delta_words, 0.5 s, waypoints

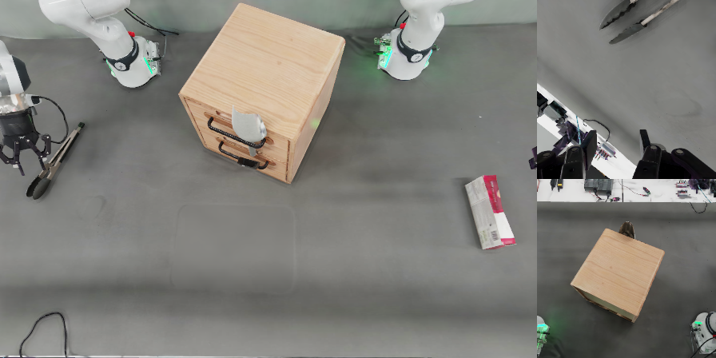R -731 867 355, 0 72 -70, 74 47 49, 49. Camera 1043, -3 94 34, 100 3 0

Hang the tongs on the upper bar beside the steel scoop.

R left 27 down 63 away 170 tipaway 15 cw 44 tipright 22 close 1
